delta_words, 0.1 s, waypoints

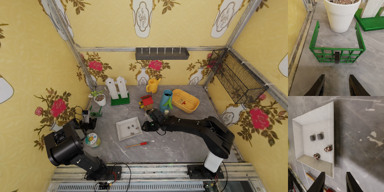R -1 752 321, -61 78 13, 78 57 26, 33. L -410 762 401, 6 53 85, 100 -3 -5, 39. Camera 802, -1 77 64, 100 1 0

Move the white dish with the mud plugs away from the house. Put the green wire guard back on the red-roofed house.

R left 14 down 10 away 2 tipnear 1 ccw 1 tipleft 1 close 1 L right 2 up 6 away 28 tipaway 2 tipleft 2 open 1
